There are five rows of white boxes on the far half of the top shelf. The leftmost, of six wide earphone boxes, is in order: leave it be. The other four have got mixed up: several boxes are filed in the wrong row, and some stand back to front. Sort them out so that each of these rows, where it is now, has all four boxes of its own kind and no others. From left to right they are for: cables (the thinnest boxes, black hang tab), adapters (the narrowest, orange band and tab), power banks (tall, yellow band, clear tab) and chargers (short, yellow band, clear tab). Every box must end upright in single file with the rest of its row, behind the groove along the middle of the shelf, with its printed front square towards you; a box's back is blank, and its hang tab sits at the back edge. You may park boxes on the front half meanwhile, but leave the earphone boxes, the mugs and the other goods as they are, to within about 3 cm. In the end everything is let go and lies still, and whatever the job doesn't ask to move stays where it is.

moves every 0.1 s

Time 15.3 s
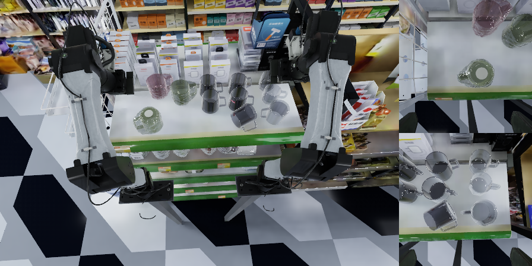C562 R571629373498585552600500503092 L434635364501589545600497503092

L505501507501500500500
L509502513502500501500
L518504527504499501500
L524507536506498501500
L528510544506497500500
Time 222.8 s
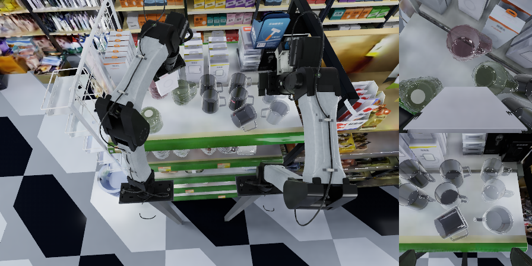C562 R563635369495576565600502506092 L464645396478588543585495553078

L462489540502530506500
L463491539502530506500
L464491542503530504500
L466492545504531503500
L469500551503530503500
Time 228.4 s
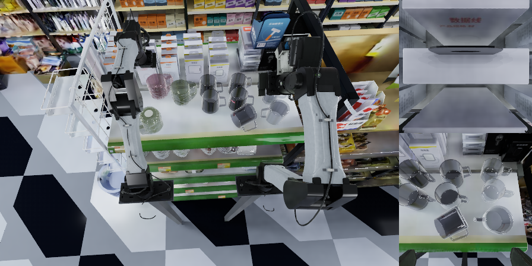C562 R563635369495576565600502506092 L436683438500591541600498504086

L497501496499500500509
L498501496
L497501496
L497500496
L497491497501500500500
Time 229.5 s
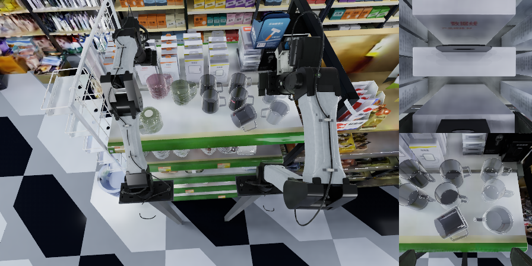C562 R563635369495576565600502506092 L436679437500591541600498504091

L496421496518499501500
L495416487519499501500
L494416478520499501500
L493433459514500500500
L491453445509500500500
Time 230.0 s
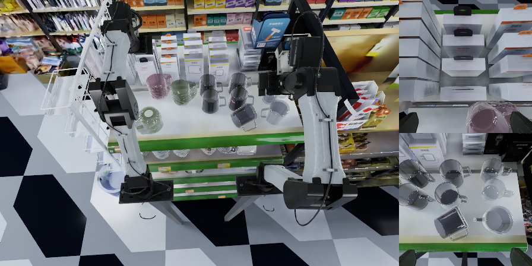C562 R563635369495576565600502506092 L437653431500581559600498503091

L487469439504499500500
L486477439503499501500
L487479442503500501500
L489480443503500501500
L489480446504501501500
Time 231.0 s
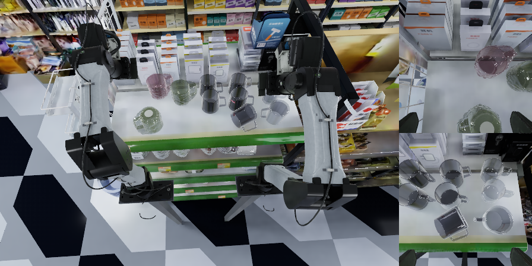C562 R563635369495576565600502506092 L431641389500579561600497504091

L494489456
L495490457
L496492463
L496494468
L498497480
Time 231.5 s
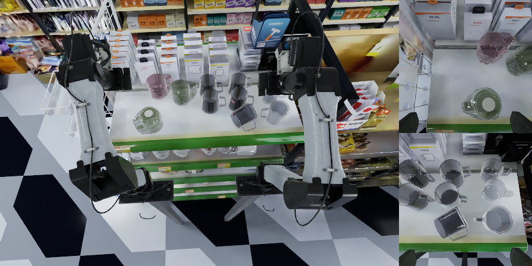C562 R563635369495576565600502506092 L430638375499578562600497504091

L499500488
L499501492
L499502492
L498501492
L498501492
L498500493
L499500493
L498500493
L498500492
L499500492
L499500493
L498500493
L498500493
L498500493
L498500493
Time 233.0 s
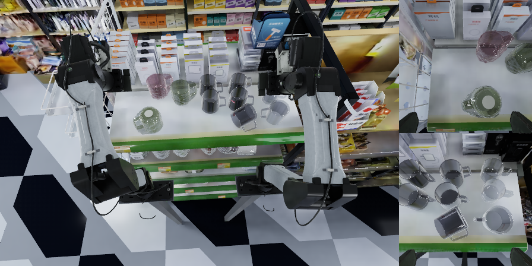C562 R563635369495576565600502506092 L430638375500578562600497503091

L498500493
L499500493
L500500495
L500500498
hold
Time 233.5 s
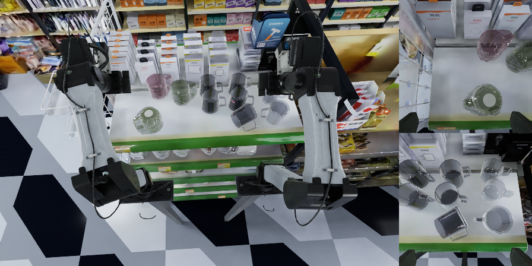C562 R563635369495576565600502506092 L429637373500578563600498503091

hold
hold
hold
hold
hold
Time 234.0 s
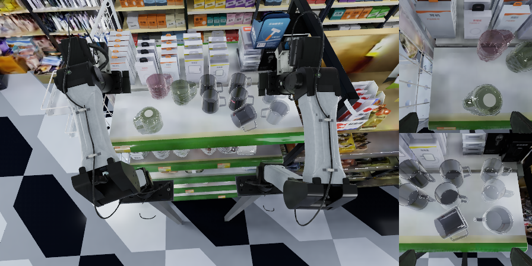C562 R563635369495576565600502506092 L429637373500578563600498503091

hold
hold
hold
hold
hold
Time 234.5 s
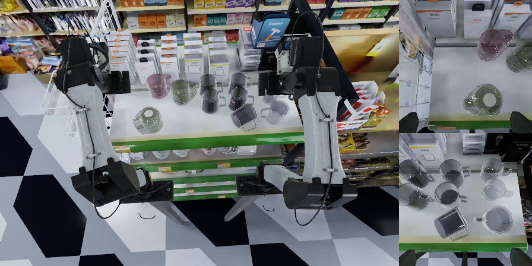C562 R563635369495576565600502506092 L429638373500578562600498503091

done
